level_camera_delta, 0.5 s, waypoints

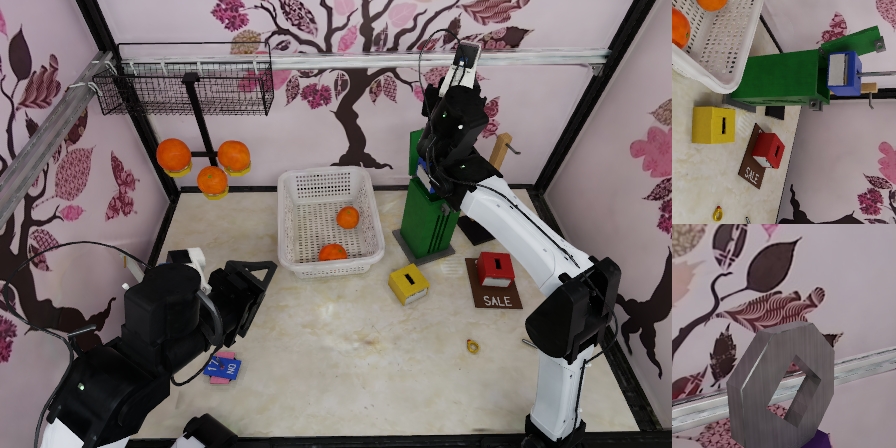R 235 367 669, 42 -19 89, 91 2 -42, 24. L -115 505 318, 47 41 78, 40 -89 23, 59. Camera 873, 0 76 65, 100 1 0

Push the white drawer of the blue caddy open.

R407509372498475499476 L500500500500500500501
